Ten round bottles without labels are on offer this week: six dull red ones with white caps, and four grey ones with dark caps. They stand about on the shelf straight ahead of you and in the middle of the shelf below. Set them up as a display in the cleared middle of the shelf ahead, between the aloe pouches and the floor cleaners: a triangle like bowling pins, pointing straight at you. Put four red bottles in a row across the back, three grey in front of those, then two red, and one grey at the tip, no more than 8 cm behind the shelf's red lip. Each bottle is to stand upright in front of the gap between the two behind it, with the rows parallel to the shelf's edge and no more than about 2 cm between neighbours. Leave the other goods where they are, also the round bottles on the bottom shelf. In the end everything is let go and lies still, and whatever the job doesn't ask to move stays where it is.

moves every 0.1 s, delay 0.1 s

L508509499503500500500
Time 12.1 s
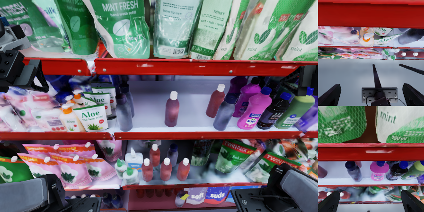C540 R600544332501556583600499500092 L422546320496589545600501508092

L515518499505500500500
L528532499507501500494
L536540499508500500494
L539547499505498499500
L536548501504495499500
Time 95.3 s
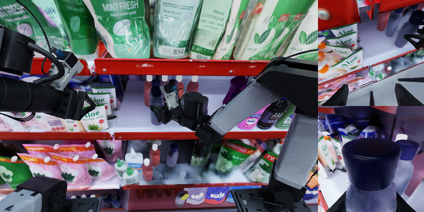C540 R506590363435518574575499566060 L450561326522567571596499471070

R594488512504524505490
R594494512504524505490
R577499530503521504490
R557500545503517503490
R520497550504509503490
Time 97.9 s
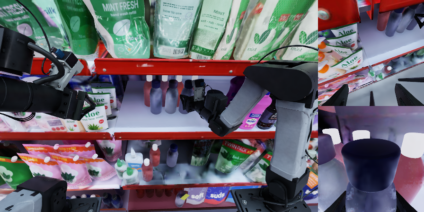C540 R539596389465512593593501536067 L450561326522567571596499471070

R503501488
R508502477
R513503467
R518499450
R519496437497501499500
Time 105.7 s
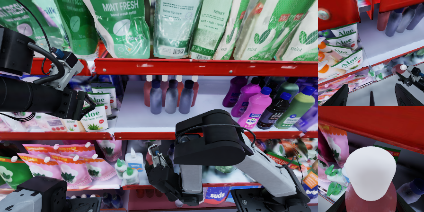C540 R500638330463538585590494543060 L450561326522567571596499471070

R522400491510507512490
R526401492510507512490
R531403495511508511490
R534405498511508510490
R542411513512511509490
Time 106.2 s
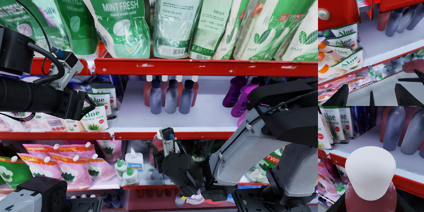C540 R509601326463526589592499539060 L450561326522567571596499471070

R548417527512513507490
R552441548509515503490
R555461564507516500490
R547491566502511497490
R536508561497505496490
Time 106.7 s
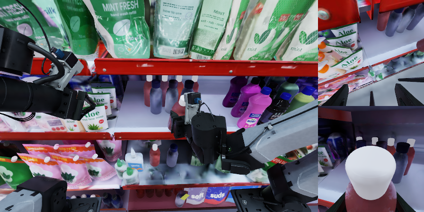C540 R528581347483516597599501517060 L450561326522567571596499471070

R519516552489499497490
R506519547482496498490
R488505545488494505490
R476487548499494514490
R475485537505495513490
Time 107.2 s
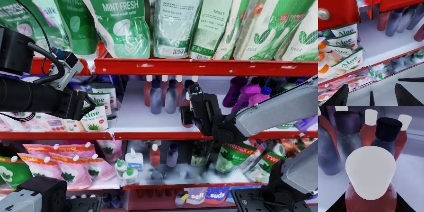C540 R536595368489538592599493515060 L450561326522567571596499471070

R482490526505496509490
R488493514505498506490
R491497507504498504490
R493497503503498503490
R495497502
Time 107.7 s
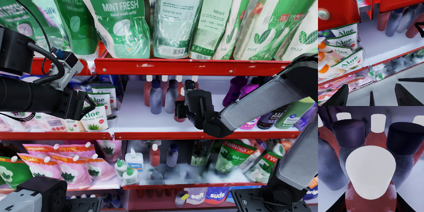C540 R532596374485534593599500517060 L450561326522567571596499471070

R496497501
R497497500
R497497500
R497497500
R497497500
R498497500
R498497500
R498497500
R499497500
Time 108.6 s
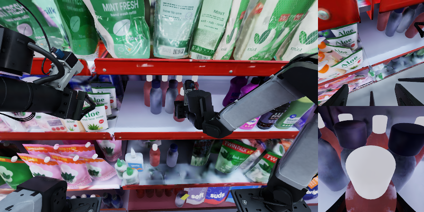C540 R531596374484533593598500517060 L450561326522567571596499471070

R499497501
R500497501
R500497501
R500497501
R500497501
R500497501
R500497501
R500497501
R500497501
R500497500
R500498500
R500498500
R500498500
R500498500
R499498500500500500514 L507511502500500500508
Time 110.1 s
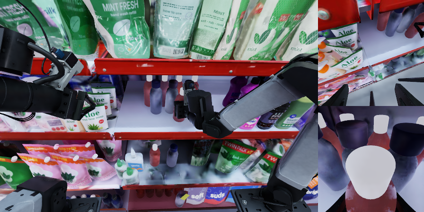C540 R531596374483533593598500518060 L450561326522567571596499471070

R499498500500500500510 L514522504499500500508
R500498495500500500506 L524543506498497501513
R503501489 L529556508497493501510
R505503478 L531563511497488501505
R508508469498501498500 L530565515497483501500
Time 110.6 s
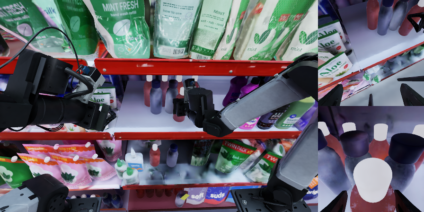C540 R530591374482530594598503518070 L464575329527566570594499465086

R513513452496501496500 L530567514497481501500
R518515441495502495500 L530568512499479500500
R526506442493500495500 L528566508501479500500
R532497450492497495500 L525566505503479500500
R535490461492495496500 L520561503506480500500
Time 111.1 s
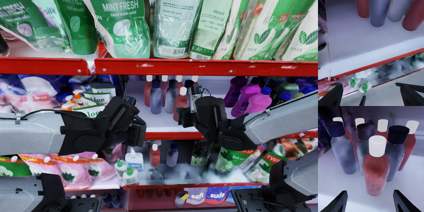C540 R536588354479536591597500523070 L484603334516567572598499479086

R531491466491493497500 L516559502508481500500
R526496468490490495500 L511557501509482501500
R523497470489488495500 L509555501511483501500
R523490473490488495500 L511552503513485500500
R521481476490487496500 L516548507516486498500
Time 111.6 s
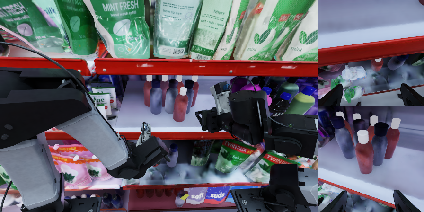C540 R551581341472548583595499532070 L493630334503561580600502495086

R519475478491487496500 L515551509517488498500
R517475479491487496500 L512554510517489499500
R512481481492487496500 L508559512518489501500
R508485483493488496500 L507561514518490501500
R501494488495489497500 L503559514518491501500
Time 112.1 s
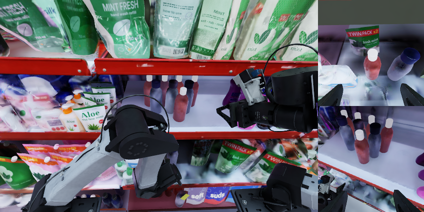C540 R562569334466556576591500541070 L502657338495544590600499506086

R496501493496492497500 L499555512517492503500
R496507495496494497500 L497544510514493504500
R498509496496496496500 L496535508512494505500
R499508498497498496500 L495517505508496505500
R500508499497498497500 L494506502505497505500
